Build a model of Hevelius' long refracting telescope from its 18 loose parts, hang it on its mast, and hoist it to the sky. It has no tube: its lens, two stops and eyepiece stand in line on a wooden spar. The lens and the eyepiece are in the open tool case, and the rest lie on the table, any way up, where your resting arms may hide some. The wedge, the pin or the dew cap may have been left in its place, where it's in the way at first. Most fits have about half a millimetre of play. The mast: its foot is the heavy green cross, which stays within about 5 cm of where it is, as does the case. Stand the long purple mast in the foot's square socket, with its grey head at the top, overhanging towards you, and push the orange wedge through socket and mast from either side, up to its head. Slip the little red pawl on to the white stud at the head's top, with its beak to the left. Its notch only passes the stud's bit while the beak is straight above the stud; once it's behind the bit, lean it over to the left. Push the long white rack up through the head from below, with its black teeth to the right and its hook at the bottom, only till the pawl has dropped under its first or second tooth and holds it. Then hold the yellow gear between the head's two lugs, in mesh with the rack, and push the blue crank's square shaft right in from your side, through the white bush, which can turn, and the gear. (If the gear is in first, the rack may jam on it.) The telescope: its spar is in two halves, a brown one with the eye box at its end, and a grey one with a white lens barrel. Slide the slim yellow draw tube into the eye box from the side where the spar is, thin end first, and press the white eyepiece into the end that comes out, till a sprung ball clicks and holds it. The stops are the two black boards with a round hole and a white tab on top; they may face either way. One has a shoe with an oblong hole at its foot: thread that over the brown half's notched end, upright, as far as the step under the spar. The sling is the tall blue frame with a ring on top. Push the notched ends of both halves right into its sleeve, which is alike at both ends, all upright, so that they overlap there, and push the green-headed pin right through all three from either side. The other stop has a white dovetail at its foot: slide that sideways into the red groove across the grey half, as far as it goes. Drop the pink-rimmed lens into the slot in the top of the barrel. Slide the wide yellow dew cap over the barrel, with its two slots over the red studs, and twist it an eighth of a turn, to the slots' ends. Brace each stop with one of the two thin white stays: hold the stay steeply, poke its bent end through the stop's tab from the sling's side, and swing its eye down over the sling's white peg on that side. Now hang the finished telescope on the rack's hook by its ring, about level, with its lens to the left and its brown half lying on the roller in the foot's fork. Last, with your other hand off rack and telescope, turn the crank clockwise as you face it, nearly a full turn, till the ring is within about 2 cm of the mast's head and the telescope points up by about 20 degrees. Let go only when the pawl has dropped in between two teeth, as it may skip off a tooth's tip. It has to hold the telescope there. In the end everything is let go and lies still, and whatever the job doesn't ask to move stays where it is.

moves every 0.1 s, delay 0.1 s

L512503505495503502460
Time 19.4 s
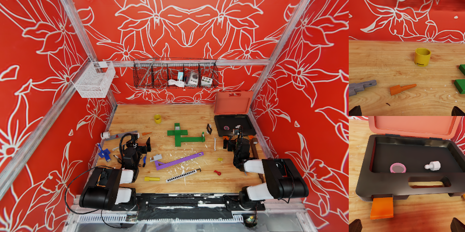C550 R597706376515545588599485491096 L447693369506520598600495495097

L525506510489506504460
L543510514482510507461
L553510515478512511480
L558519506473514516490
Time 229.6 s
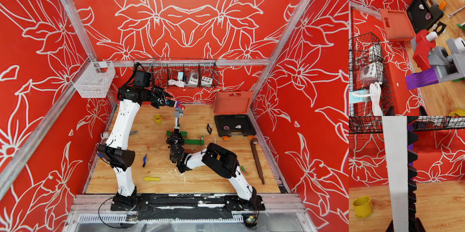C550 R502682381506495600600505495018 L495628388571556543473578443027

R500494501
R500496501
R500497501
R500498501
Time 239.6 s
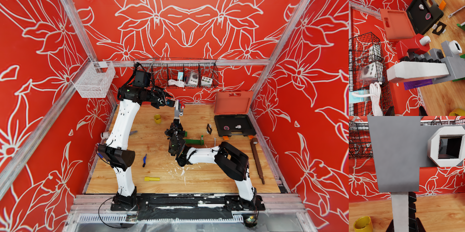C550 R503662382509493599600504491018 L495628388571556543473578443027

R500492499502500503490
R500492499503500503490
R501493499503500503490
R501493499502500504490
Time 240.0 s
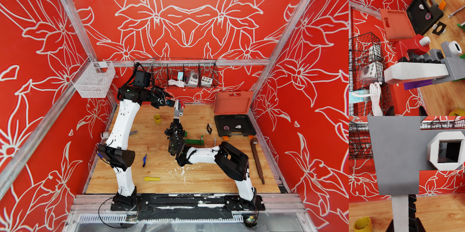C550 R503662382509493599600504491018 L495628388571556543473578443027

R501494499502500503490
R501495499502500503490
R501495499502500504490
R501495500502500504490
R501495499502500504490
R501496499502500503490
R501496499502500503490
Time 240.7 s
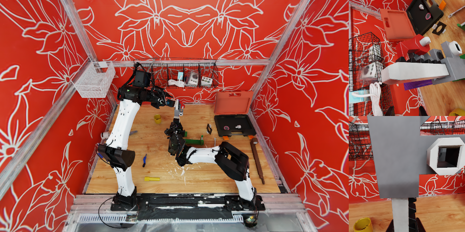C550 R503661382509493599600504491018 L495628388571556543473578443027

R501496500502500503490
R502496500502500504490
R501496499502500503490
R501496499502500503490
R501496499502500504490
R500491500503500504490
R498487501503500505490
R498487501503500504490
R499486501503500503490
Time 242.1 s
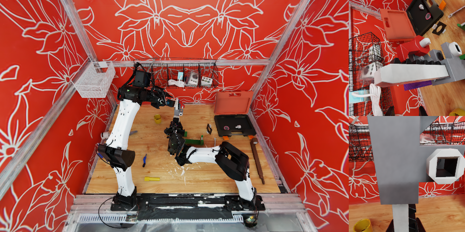C550 R503660383510492599599504490018 L495628388571556543473578443027

R499491499502499503490
R499491499502499503490
R499492499502499504490
R500492500502499504490
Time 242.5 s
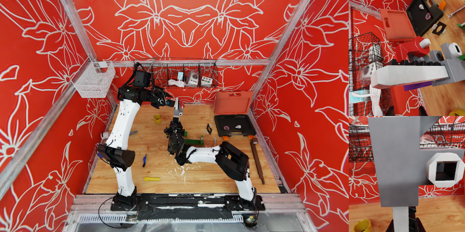C550 R503660383510492599599504490018 L495628388571556543473578443027

R500493499502499504490
R500494499502499504490
R500494499503499504490
R500495500502499504490
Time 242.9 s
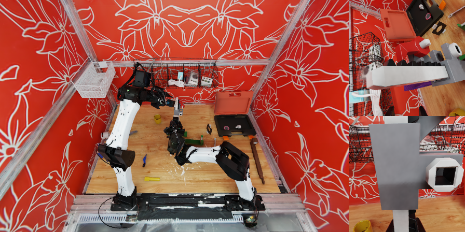C550 R503659383510492599599504490018 L495628388571556543473578443027

R500496500502499504490
R499496499502499503490
R499497499502499503490
R500497499502499503490
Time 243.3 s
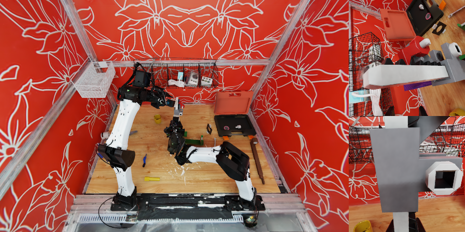C550 R503659383510492599599504490018 L495628388571556543473578443027

R500497500502499503490
R500497500502499503490
R500497499502499503490
R500497499502499503490
R500497499502499503490
R500497499502499503490
R500497499502499503490
R500498499502499503490
R500500500502500503490
R500501500502500503490
R500503500502500503490
R499504500502500503490
R499506500502500502490
R499507500
R499509500
R499510500
R499510500
R499511501
R499511501
R499511500
R499511501
R499511501
R499510501
R499510500
R499509500
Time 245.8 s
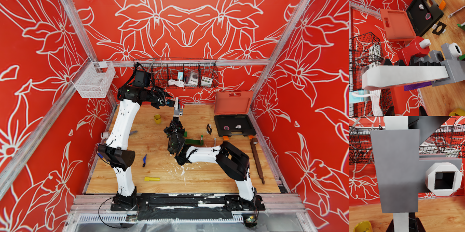C550 R503658383510491599599504490018 L495628388571556543473578443027

R500509500
R500509500
R500508500
R500508500
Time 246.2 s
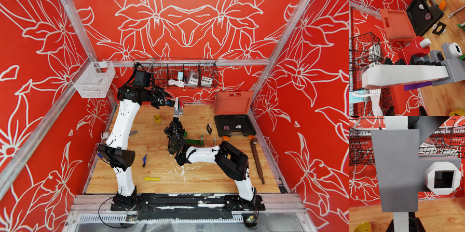C550 R503658383510490599599504490018 L495628388571556543473578443027

R500508500
R499508500
R499508501
R499507501
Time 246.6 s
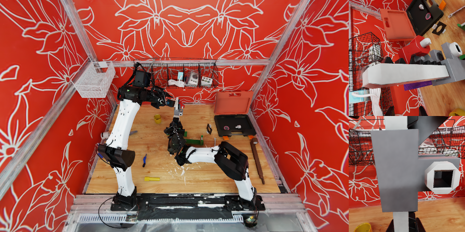C550 R503658383510489599599505490018 L495628388571556543473578443027

R499507501
R499507501
R500507501
R499507500
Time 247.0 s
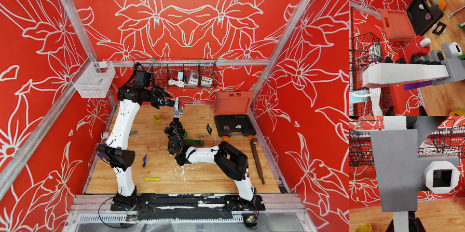C550 R503658383510489599599506490018 L495628388571556543473578443027

R500507501
R500507501
R500507501
R499507500
R499508500
R500509501
R500510501
R500511501
R499511500
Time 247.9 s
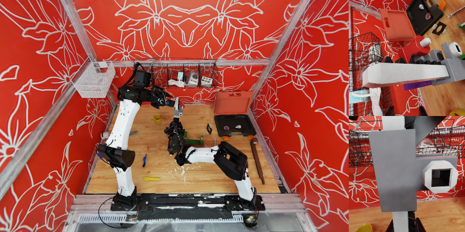C550 R503658383510489599599507490018 L495628388571556543473578443027

R499511500
R500511501
R500511501
R500511501
R499511500
R499511500
R500511501
R500511501
R499511501
R499511500
R499511500
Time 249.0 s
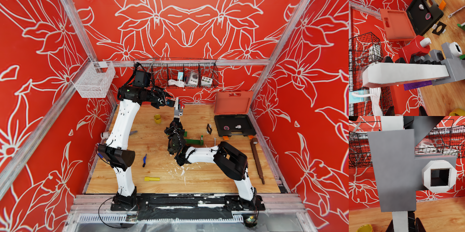C550 R503658383510488599599508490019 L495628388571556543473578443027

R499511501
R499509501
R499508501500500500490
R499507501
R499506501501500501490
R499506501
R499506501
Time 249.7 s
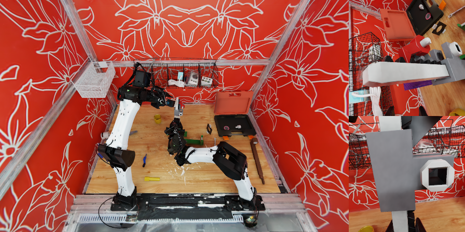C550 R503658383511487599599510491019 L495628388571556543473578443027

R499506501
R499506501
R499506501
R499507501
R499506501
R499507501
R499507501
R499506501
R499506501
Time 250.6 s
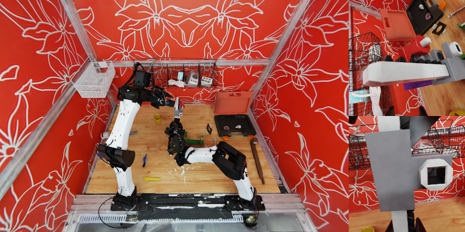C550 R503658383511487599599510491019 L495628388571556543473578443027

R499506501
R499507501
R499507501499500499514
R499507501499500498513
R499507501498500497510
R503511501493505483500
R503514502492507477500
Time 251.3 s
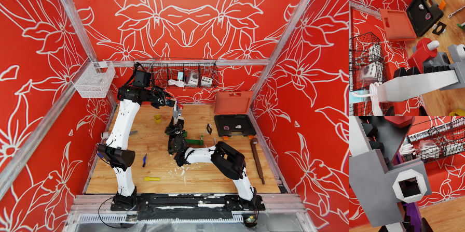C550 R502656382507482598595532499031 L495628388571556543473578443027

R504514502491507475500
R501516493491507475500
R499518483491505475500
R497522473490502476500
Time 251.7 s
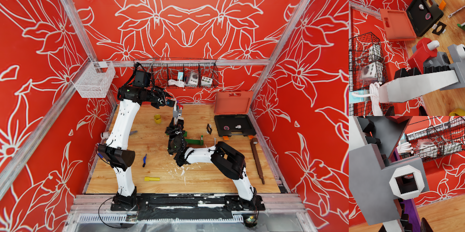C550 R502658381509484598596527495031 L495628388571556543473578443027

R496524466489499477500
R507528462484495477500
R518531461480493477500
R531537461476494477500
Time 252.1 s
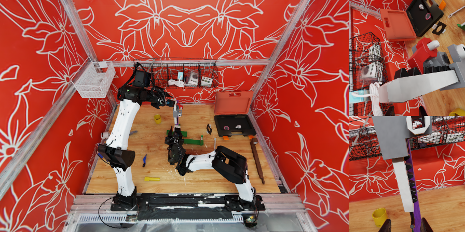C550 R502668369501496600599514500031 L495628388571556543473578443027

R537543463473494477500
R542553463471496476500
R548559462470497474500
R555560462470500473500
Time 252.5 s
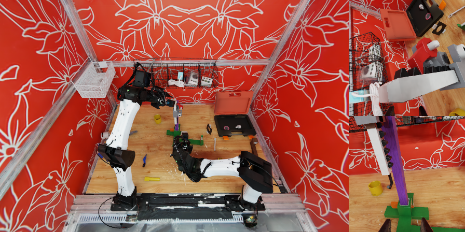C550 R512676359495519598599510504031 L495628388571556543473578443027

R562558462470502473500
R569552464472505473500
R574548464473506473500
R577543465475508474500
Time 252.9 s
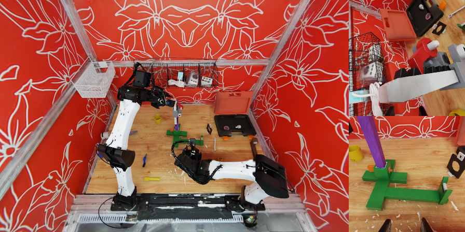C550 R526691350501544590600500498031 L495628388571556543473578443027

R579539465476509474500
R580534467479509474500
R581530468480509474500
R577524474483508475500
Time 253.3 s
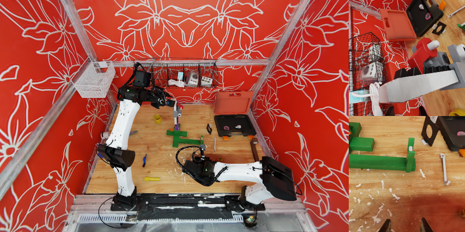C550 R544703341516560578599488489031 L495628388571556543473578443027

R571519478485507477500
R560515484488504479500
R552512489490501481500
R538506493492498483500
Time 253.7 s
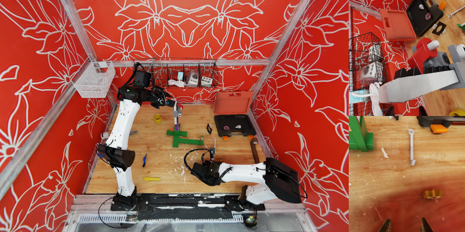C550 R560709337529566569596480479031 L495628388571556543473578443027

R526501495494496484500
R517497496495494485500
R515496496495493485500
R515496496495493485500
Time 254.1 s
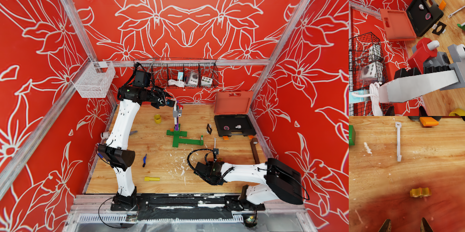C550 R563711337531566568595479477031 L495628388571556543473578443027

R516496495495493484500
R515496496495494486500
R514497496496495487500
R511497498497496489500
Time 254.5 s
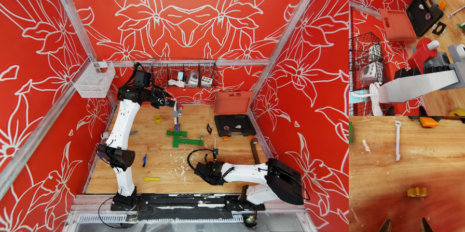C550 R564710336533566567594473481031 L495628388571556543473578443027

R508498499498497492500
R504498500499498495500
R502499500
hold
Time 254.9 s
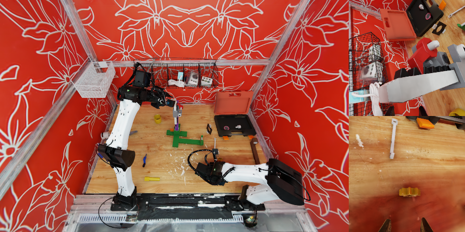C550 R566710336536565567592465484031 L495628388571556543473578443027

hold
hold
hold
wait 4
R501503504500500501516
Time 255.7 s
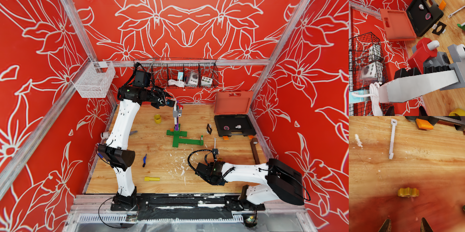C550 R567710336536565567592465484031 L495628388571556543473578443027

R503506507500501500516
R505510511500501500508
R504511513500501499500
R503513514
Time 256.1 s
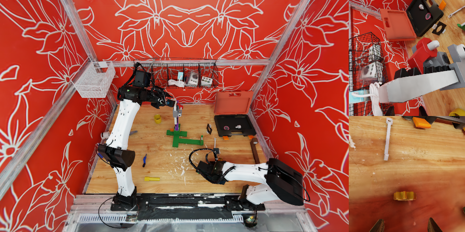C550 R569712338539565565592464481046 L495628388571556543473578443027

R502513514
R500510511
R499508510
R498507510
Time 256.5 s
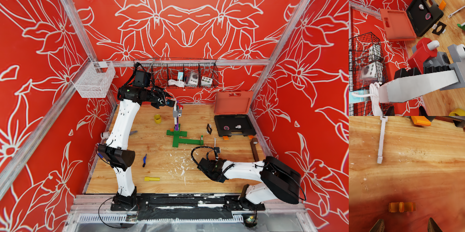C550 R571715341540565565591463481046 L495628388571556543473578443027

R499508509
R499507508
R498507508
R499507508
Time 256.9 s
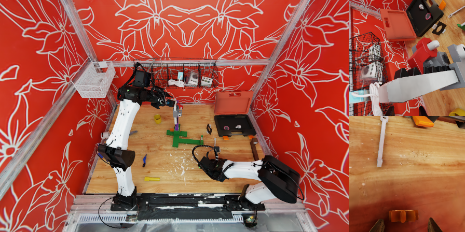C550 R572716343539564566591463481046 L495628388571556543473578443027

R499507507
R499506505
R497505504
R497505502
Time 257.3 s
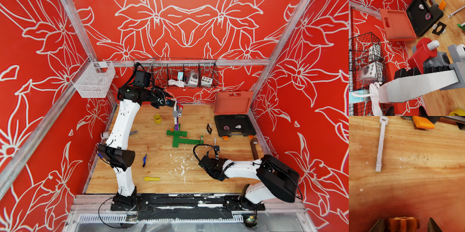C550 R572717345539564566591463481046 L495628388571556543473578443027

R497505501
R498505500
R498505500
R498505500
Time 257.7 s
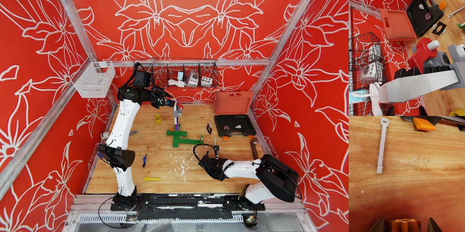C550 R572717345539563567591463481046 L495628388571556543473578443027

R499505499
R499505498
R499504497
R499504497
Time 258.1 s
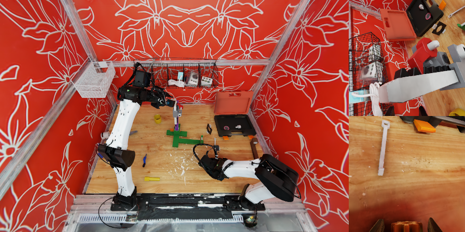C550 R572717346539563567591464481046 L495628388571556543473578443027

R500504497
R500504497
R500504498
R500503498
R500503496496499500500
R500502495495499500500
R500502495495499500500
R500502495495499500500
R499502495495499500500
R499502495495499500500
R500502495495499500500
R500502495495499500500
R500502495496499500500
R500502496497499500500
R500502497
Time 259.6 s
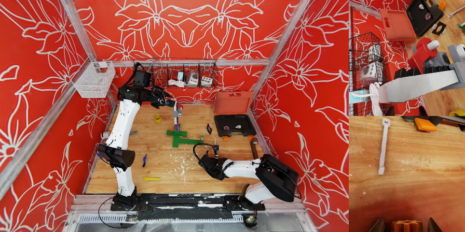C550 R572717345539564566591464482046 L495628388571556543473578443027

R500501497
R500501497
R501501498
R502501499
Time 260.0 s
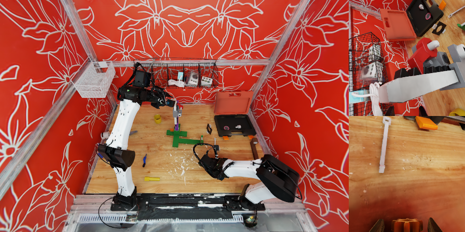C550 R572717345538565566591464482046 L495628388571556543473578443027

R502501499
R501501499
R501501499
R501501499
R501501499
R501501499
R502501499499500500460
R502501499499500500460
R502499501501500499469
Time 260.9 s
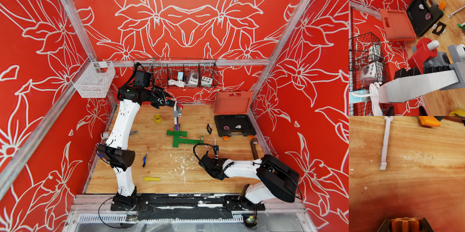C550 R571718344538566564592464484032 L495628388571556543473578443027

R501499501501500499469
R501499501502500499469
hold
R502499501
R502499501
R502499501
